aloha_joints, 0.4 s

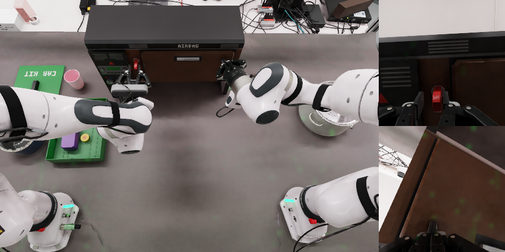R joints 23 -3 12 -135 -131 153 -57, 533 -178 315, 90 23 -37, -36 88 -31, 1. L joints -45 8 -8 -141 122 105 -151, 516 183 295, 100 3 0, 3 -100 -4, 33. Camera -57 0 1049, 39 -4 -92, -3 -100 3
[-0.787, 0.144, -0.134, -2.466, 2.133, 1.841, -2.636, 0.38, 0.407, -0.059, 0.216, -2.363, -2.281, 2.677, -0.990, 0.01]

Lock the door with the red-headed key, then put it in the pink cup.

[-0.775, 0.157, -0.125, -2.447, 2.167, 1.873, -2.630, 0.38, 0.397, -0.036, 0.204, -2.326, -2.315, 2.705, -0.988, 0.00]
